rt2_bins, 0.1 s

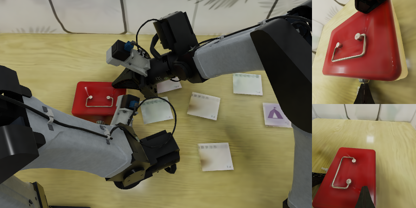R 302 119 69, -9 89 -44, 99 10 1, 0. L 206 150 25, 70 44 -56, 2 -80 -60, 2. Camera -45 11 604, 48 2 -88, 3 -100 -1

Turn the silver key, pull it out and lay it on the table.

0 128 128 128 128 127 128 255 128 129 128 115 128 128 254
